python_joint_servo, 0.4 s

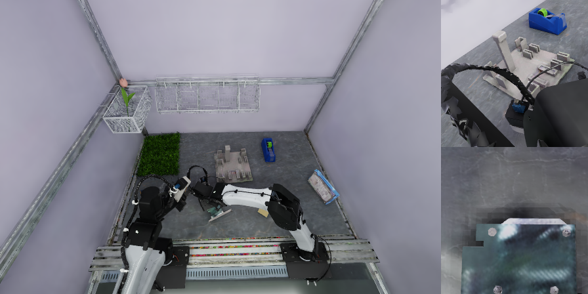R joints 66 124 94 -43 13 38, 234 116 35, 33 16 -93, 43 -90 0, 69. L joints -8 26 31 -26 29 24, 216 193 236, 74 -59 -31, -66 -71 -22, 25. Camera -110 73 889, 63 -2 -77, -3 -100 0
right.servo_j([1.146, 2.170, 1.647, -0.753, 0.235, 0.672])
right.gripper.move(0.069)
left.servo_j([-0.138, 0.462, 0.547, -0.452, 0.502, 0.421])
left.gripper.move(0.025)

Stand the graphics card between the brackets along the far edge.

right.servo_j([0.994, 2.079, 1.700, -0.879, 0.013, 0.835])
right.gripper.move(0.027)
left.servo_j([-0.421, 0.408, 0.372, -0.114, 0.206, 0.619])
